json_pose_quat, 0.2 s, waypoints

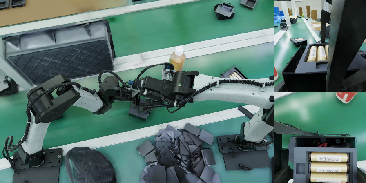R 174 -98 146, 41 6 -91, -11 -99 -11, 93. L 189 -75 117, -15 -99 -1, -99 15 1, 83. Camera -148 7 884, 43 -1 -90, -7 -100 -2
{"right": {"position": [0.174, -0.098, 0.146], "rotation": [0.043, -0.976, 0.064, -0.206], "gripper": 0.093}, "left": {"position": [0.189, -0.075, 0.117], "rotation": [0.537, 0.466, -0.536, 0.456], "gripper": 0.083}}

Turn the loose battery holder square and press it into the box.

{"right": {"position": [0.171, -0.104, 0.158], "rotation": [0.025, -0.966, 0.070, -0.249], "gripper": 0.094}, "left": {"rotation": [0.536, 0.466, -0.536, 0.456], "gripper": 0.060}}
